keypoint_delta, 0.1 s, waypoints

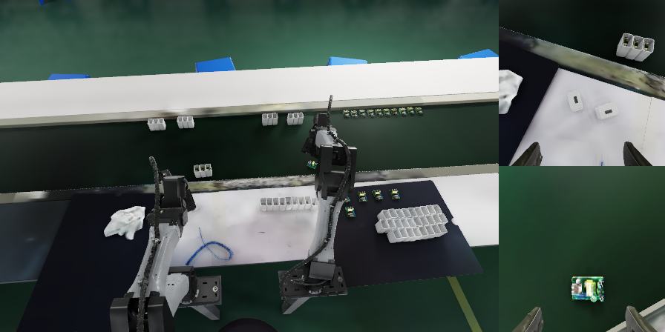R 279 923 690, 15 92 36, 87 5 -48, 67. L -253 806 409, -27 75 60, 92 1 40, 66. Camera 984, -1 83 56, 100 1 0

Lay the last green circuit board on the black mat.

R498524501498505493506500489 L501500500503501503495500499
